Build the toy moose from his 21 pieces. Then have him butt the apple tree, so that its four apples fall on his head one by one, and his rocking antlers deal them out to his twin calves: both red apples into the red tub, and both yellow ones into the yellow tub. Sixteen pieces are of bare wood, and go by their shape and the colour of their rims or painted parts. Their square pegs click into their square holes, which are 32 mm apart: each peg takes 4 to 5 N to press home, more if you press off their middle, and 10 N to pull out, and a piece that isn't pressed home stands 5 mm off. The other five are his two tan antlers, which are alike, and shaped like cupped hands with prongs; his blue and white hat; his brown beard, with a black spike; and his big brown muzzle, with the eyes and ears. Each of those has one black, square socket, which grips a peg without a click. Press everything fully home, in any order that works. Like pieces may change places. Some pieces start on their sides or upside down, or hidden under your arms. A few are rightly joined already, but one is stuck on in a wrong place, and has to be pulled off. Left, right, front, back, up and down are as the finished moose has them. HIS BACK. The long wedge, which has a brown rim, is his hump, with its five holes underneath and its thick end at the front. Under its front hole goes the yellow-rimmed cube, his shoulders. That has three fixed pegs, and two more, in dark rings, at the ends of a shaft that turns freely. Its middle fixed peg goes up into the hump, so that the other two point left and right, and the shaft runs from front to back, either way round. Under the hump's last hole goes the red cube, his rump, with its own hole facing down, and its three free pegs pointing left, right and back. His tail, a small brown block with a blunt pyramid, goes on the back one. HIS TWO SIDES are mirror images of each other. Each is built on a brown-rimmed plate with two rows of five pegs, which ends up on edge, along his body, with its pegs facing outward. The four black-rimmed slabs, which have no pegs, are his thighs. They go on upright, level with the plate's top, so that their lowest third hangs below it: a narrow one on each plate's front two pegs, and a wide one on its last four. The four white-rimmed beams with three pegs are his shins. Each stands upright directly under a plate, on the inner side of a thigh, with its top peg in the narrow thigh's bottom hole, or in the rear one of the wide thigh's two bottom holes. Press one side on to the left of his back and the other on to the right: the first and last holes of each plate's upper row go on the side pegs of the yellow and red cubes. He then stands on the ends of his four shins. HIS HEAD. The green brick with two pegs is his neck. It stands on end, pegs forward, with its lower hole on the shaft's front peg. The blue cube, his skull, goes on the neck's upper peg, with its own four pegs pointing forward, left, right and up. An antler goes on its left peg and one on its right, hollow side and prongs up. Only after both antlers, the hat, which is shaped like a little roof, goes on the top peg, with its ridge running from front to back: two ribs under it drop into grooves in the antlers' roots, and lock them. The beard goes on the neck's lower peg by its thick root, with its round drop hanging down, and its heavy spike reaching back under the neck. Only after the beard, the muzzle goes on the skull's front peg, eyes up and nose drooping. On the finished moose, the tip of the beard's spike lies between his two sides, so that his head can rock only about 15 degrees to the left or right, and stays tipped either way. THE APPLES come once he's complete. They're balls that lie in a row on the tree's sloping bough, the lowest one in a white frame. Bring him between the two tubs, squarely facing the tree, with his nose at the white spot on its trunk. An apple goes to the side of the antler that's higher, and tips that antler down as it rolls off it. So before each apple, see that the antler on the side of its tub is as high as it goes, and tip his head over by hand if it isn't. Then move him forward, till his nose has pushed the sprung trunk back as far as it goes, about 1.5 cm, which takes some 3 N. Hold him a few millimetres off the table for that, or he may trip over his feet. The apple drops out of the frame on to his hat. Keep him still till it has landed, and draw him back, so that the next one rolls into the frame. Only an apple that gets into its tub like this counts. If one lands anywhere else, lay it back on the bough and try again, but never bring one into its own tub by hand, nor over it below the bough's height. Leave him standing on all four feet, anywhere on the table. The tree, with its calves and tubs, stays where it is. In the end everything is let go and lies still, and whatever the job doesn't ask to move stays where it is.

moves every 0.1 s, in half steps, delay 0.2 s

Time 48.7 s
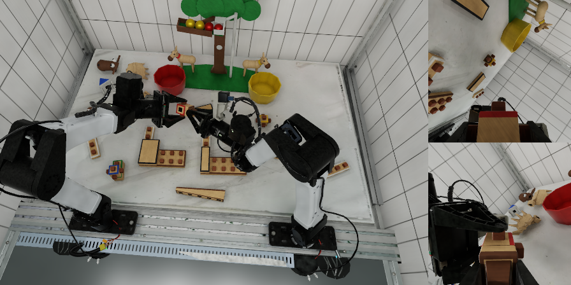C561 R481672372417495556541562567030 L477673377584543534515423562053

hold
L500500502500498500523
L500500502500498500523
L498500502500498500521
R498494500 L496502504
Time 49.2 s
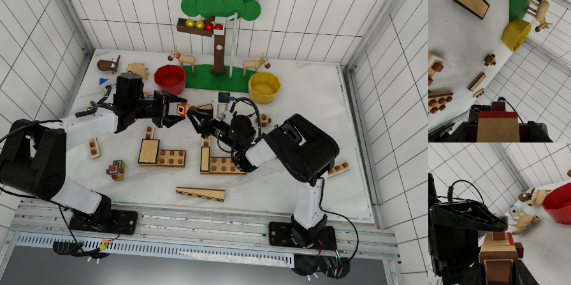C561 R482672372418495557542563566030 L478673377584543533515423562074

R498494500 L496502506
R498494500 L496502506
R498494500 L496502506
R498494500 L494504506500494502500
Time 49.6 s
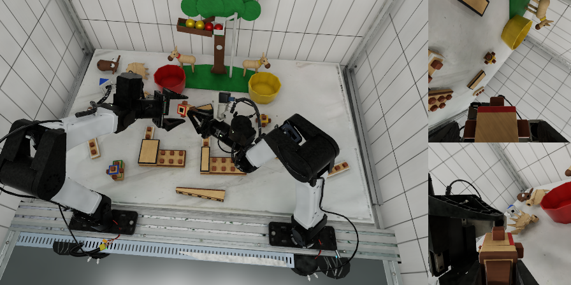C561 R482672373418495557542563566030 L478673377585542532515423562075

R498494500 L494504506500494502500
R498494500 L494504506500494502500
R498494500 L480496499
R498494500 L465490493
R498494500 L449482486
R498494500 L442474476502498504500
R493494515503500492490 L450482472
R490494531503502482490 L458494471
R486502557505504464490 L474502478
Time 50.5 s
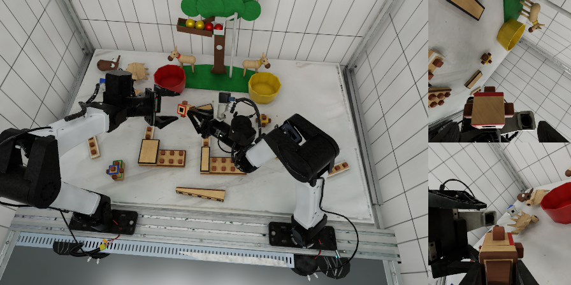C561 R482672373418496557543562566030 L470667376584541535512422562075

R487510575506506447490 L485506483
R494534587505504431490 L491504489
R502564588502502418490 L493502492
R516590581497496406490 L494500494
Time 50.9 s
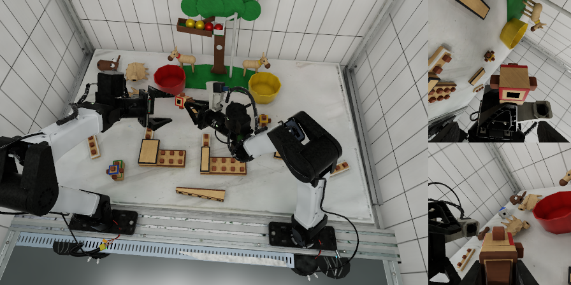C561 R479670384420505560554551567030 L468668374584542533514424563075

R525610572493490400490 L492500497
R540630555486482397490 L492500497
R551640538480478395490 L492500497
R565632515476470397490 L492500497
